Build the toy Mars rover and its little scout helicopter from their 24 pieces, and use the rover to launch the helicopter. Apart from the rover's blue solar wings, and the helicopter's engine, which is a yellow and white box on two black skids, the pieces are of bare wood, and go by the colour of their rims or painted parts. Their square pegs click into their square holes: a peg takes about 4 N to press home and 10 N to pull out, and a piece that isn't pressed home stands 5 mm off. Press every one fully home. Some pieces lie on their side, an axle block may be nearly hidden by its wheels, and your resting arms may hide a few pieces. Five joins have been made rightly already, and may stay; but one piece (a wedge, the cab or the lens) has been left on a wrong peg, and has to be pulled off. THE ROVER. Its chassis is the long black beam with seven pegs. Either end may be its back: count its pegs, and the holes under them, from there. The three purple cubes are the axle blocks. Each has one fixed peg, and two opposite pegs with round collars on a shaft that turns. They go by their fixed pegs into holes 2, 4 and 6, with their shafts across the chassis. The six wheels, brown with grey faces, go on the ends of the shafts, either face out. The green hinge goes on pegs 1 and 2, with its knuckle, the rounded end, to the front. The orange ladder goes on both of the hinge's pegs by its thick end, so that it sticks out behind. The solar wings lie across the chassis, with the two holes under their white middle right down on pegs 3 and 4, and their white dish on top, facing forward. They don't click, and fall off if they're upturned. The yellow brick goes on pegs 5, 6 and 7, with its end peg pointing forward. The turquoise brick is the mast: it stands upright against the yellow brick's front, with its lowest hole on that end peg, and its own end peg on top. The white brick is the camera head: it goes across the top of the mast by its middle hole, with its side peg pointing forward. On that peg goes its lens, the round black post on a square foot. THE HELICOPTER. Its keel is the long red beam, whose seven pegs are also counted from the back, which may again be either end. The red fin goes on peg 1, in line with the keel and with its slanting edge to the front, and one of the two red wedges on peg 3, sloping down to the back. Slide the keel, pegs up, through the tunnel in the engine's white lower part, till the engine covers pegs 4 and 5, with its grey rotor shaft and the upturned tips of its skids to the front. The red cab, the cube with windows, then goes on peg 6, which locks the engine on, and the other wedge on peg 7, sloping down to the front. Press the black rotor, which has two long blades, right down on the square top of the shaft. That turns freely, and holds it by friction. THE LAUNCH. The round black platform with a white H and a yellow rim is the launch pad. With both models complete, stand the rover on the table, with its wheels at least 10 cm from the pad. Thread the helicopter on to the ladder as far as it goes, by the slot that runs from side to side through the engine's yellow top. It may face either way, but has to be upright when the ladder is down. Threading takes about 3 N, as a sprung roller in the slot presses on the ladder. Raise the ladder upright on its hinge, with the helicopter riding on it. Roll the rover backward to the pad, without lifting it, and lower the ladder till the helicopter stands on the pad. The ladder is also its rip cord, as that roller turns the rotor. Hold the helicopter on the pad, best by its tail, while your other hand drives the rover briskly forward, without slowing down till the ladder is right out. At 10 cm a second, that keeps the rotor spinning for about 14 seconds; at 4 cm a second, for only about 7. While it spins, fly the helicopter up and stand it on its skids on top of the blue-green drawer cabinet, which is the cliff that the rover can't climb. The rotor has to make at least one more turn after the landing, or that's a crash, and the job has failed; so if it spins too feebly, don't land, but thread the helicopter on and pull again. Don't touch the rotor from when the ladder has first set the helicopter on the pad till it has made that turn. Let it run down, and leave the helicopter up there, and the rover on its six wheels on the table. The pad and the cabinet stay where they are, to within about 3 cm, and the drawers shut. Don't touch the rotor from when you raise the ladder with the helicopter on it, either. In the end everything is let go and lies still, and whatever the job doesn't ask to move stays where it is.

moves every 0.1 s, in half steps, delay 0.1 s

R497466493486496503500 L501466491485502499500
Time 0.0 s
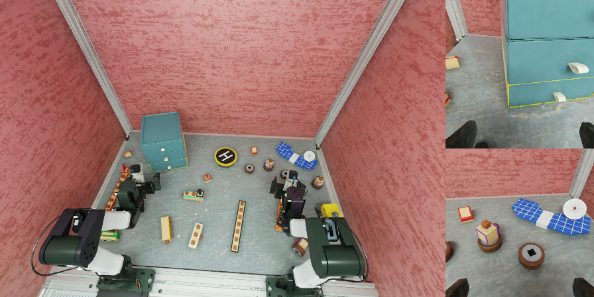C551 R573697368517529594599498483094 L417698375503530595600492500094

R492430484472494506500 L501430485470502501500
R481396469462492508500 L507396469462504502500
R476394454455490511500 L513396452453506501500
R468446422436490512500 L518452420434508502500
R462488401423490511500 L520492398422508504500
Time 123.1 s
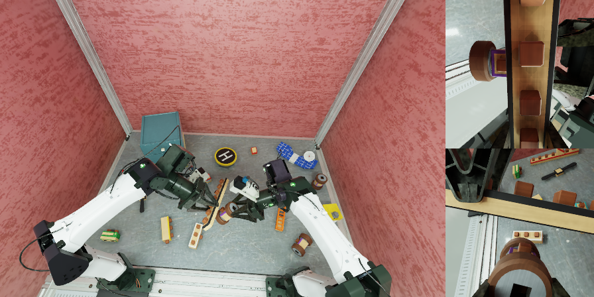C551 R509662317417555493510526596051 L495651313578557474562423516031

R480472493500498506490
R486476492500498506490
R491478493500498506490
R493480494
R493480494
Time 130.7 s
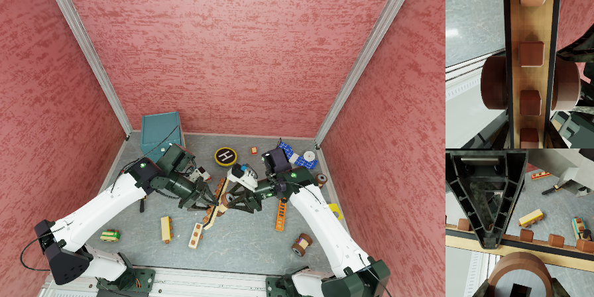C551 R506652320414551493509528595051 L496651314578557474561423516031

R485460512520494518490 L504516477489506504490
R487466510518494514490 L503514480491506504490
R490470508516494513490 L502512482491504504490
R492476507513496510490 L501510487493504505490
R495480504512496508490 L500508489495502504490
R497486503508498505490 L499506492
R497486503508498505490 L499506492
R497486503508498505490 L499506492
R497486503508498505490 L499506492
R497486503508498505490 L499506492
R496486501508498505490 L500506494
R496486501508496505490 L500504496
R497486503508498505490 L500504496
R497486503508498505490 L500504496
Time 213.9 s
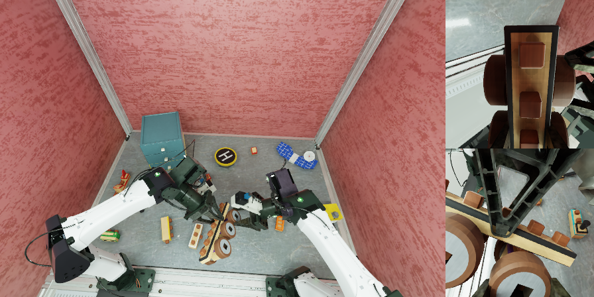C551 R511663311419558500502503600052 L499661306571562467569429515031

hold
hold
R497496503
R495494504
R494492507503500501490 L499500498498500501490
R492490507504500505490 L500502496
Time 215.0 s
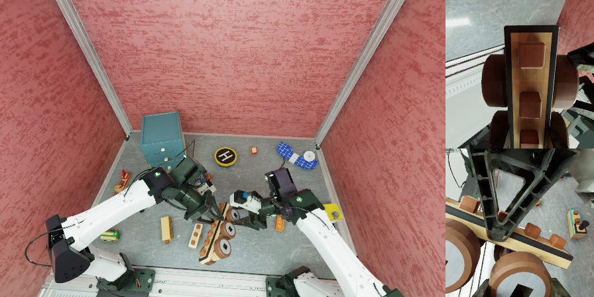C551 R510662312419558501503503600052 L499661306571562466569429515031

R469436531532490528490 L504518466484510504490
R471436531532492526490 L504518466484510504490
R478446526528492523490 L502512478488508502490
R481454522524494518490 L501506487494504502490
R484460519522494517490 L500502494496502501490
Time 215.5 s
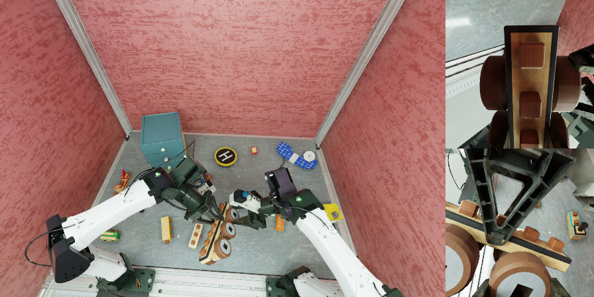C551 R510662312419558500503504600052 L499661306571562466569429515031

R486462518519494516490 L500502496
R487466516518494514490 L500502494
R490472513515496511490 L500502494
R491476510513496510490 L500502494
R495482508509496507490 L500502494
R498486505508498505490 L500502494
R498486505507498506490 L500502494
R498486505508498505490 L500502494
R498486505508498505490 L500502496
R497486508508498505490 L500500496
R497484508509498507490
R495484510511498506490
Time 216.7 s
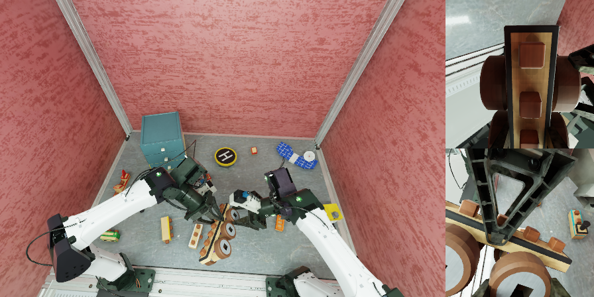C551 R510663312419558500503505600052 L499661306571562465569429515031

R495484508511496506490
R494486507511496506490
R495486508508498505490
R494486507508498505490
R497486508508498505490
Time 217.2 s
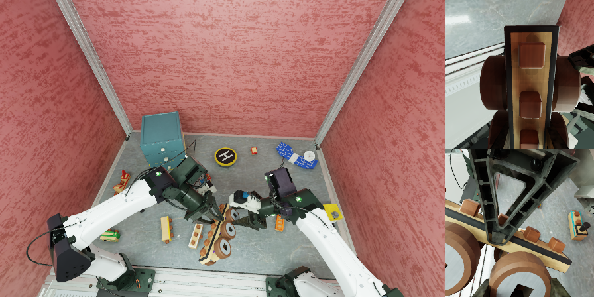C551 R510662311419558499502504600052 L499661306570562465569430515031

R497488508507498506490
R496488506506498504490
R496488506506500504490
R496488506506500504490
R496488506504500505490
R496490506504500505490
R496490506504500505490
R496490506
R496490506
R496490506
R496490506 L501504497
R496490506 L501504497
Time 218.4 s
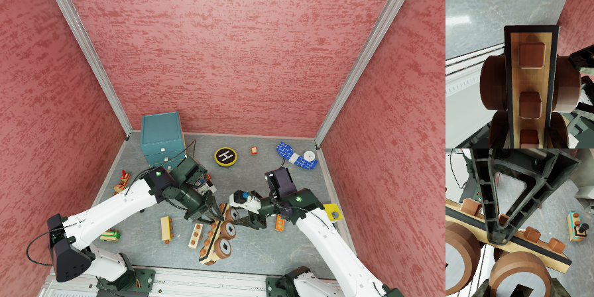C551 R510662312418558500502503600052 L499661306570562465569430515031

R495490504 L499504498
R495490504 L499504498
R495490504 L501504497
R500498500501500502490 L498500501500500500490
R503502497499500498490 L497498503
R505508496497500497490 L496496506502498499490
R508514493494502496490 L497496508
R510520487491502493490 L495494510504498499490
R514524486488502492490 L494492511
R515528483486502491490 L494494511
R515530483485502489490 L494494511
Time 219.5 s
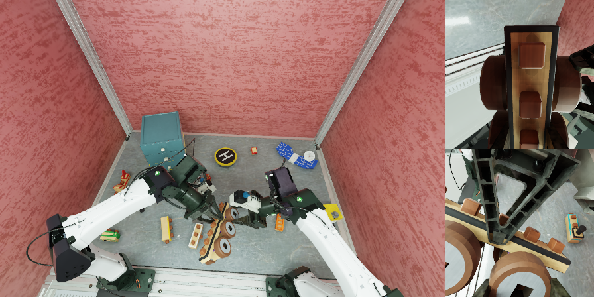C551 R510661312418557500501501600052 L499660306571562466569429515031

R514530482485504489490 L495496510
R514530482485504489490 L495496510
R515532483485504489490 L495496510
R515532483484504487490 L495498510
R514532482482504488490 L495498510
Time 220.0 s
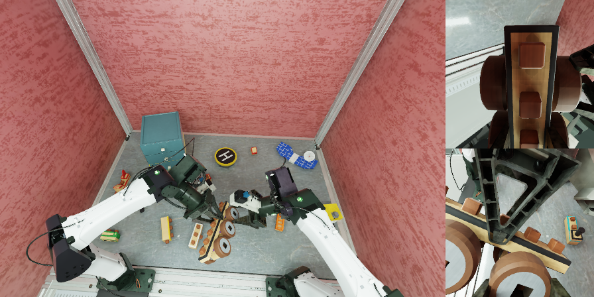C551 R509661312417556501501500600052 L499660307571562466569429515031

R516532481482504488490 L497498508
R516532481482504488490 L498498505
R514532482482504488490 L499498503
R514532482484504487490 L499498503
R514530482485504489490 L498498505
R514530482485502489490 L498498505
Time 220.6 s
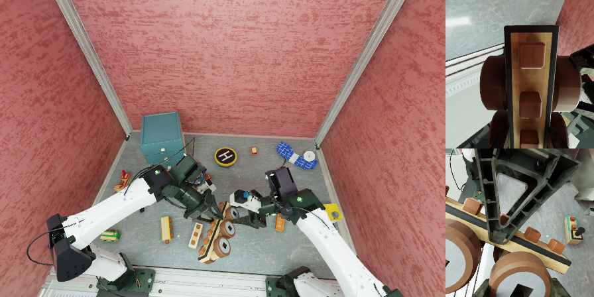C551 R509661312417556501501500600052 L499660306571562465569429514031

R513528484485502489490 L498496505
R512524487487502490490 L498496505
R510522487487502490490 L498496505
R510522487488502492490 L498496505
R510522487488502492490 L498496505
R510522487488502492490 L498496505
R510522487488502492490 L498496505
R510522487488502492490 L498496505
R510520487488502492490 L498496505
R510520487488502492490 L498496505
R510520487488502492490 L498496505
R510520487488502492490 L498496505
R510520487488502492490 L498496505
R507516491491502493515 L499496503
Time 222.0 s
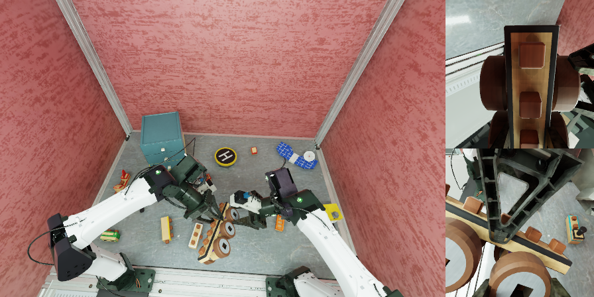C551 R510662312417556500501501600052 L499660306570562464569429514031

R506510493494502496515 L499498503
R503506497497500497514 L500498500500500500490
R488478509510496509500 L506498493
R481464516517494515500 L511500489499506496490
R479462517517494517500 L511498489499506496490
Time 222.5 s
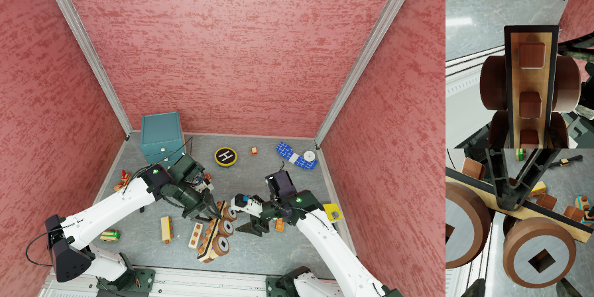C551 R513667309423563498504509600066 L497660307570563467570431516031

R479462517517494517500 L512498491499506496490
R479462517517494517500 L513498490500506496490
R479462517517494517500 L513498490500506496490
R479462517517494517500 L512498493500506496490
R479462517517494517500 L511498496500506496490
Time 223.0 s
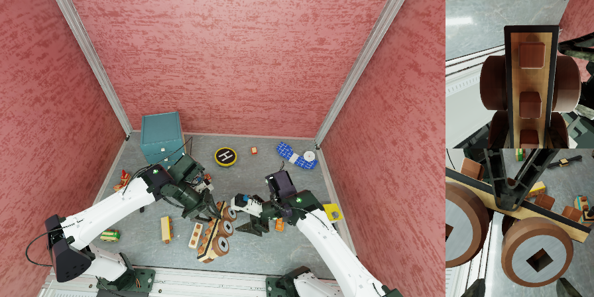C551 R513667310422563498504508600066 L497660307570563466570431517031

R481466512515494516500 L511498496500504496490
R484470508511494513500 L509498496
R490478506507496508500 L507500497
R494486502504498505500 L504502499
R498496501 L502502499
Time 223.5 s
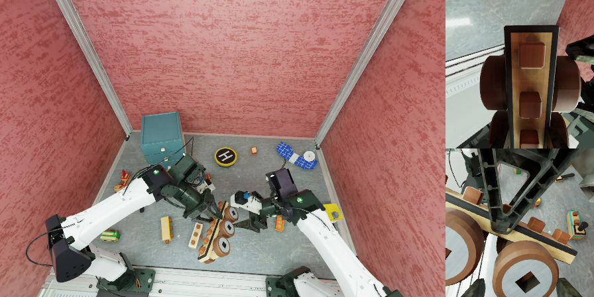C551 R510662312418558501502502600066 L498659307571562466569429515031

hold
R502504499
R502504499
R502504499
R502504499
R502504499
R501504497
R501504497
R502504499
R519492499499500498509 L502504506510506509490
R533482498499500498509 L504506511520512518490
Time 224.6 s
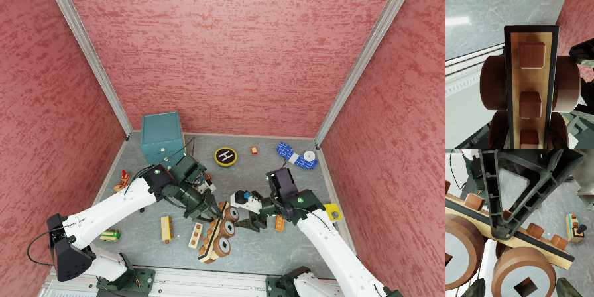C551 R510662312418557500502502600068 L499660307571562465569429515031

R547470499500500500505 L510512526530516527490
R547466495 L507524536536518533490
R541478495493510498500 L506540549539516539490
R535488495488522496500 L505550556539516541490
R536496505486534497500 L506558566540516542490
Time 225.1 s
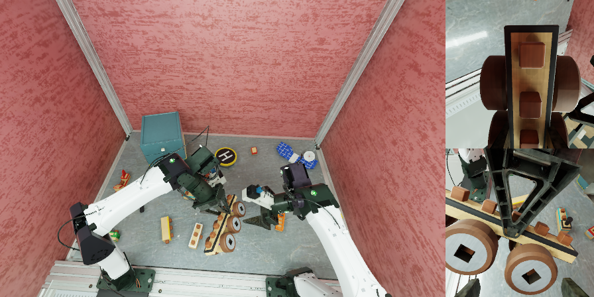C551 R519656313418558506507501600074 L505659313560574469577436495031

R544496519485544495500 L507562572540518542490
R536504520487536494500 L495550553530512533490
R540512532484536493500 L492554550530512533490
R546516542486538492500 L492556552531512535490
R545514543489534494500 L500546549529512530490
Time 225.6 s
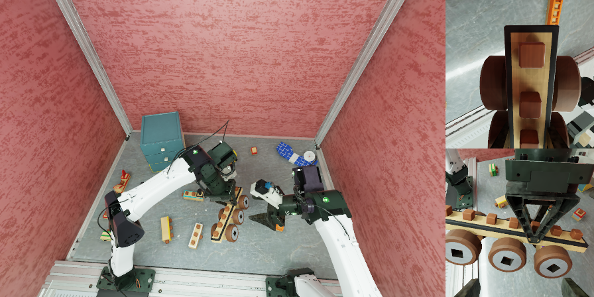C551 R525654316421559519528507596074 L510668324544587479584451476031

R549514548491534493500 L501562553529512531490
R554516556491536493500 L495572553531512535490
R554514556491534493500 L496566551530510533490
R556514562493534492500 L496572551532510533490
R560512567493534494500 L494578550532510533490
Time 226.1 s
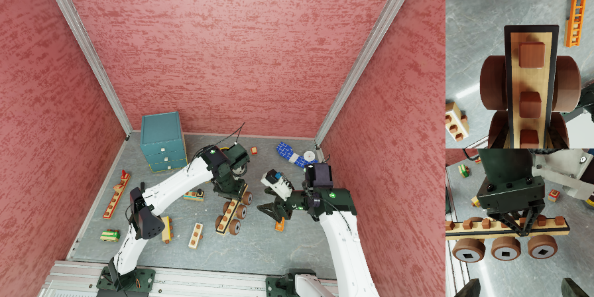C551 R535657324428563531548512587074 L515678333532594489586466462031

R563512568495534493500 L494576550531510531490
R566514571495534491500 L497584548533512530490
R567514573495534491500 L497588546534512527490
R568514576495536491500 L496590545534512527490
R571516578495536491500 L490594536532510526490
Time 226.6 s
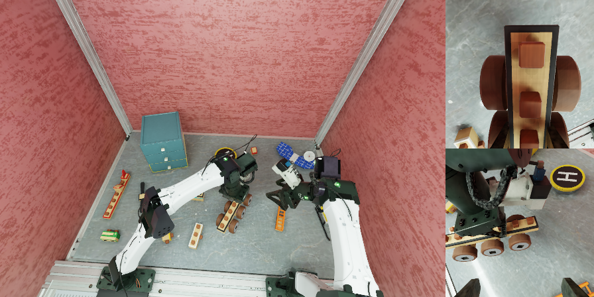C551 R546659335437566541565516574074 L517692338520598499586482452031

R573518579497536493500 L487592533529508525490
R575518578497536493500 L484588530528506523490
R576518580497536493500 L485570527524502518490
R575516582496536491500 L487558527521500515490
R577516582496536491500 L485550523516498513490
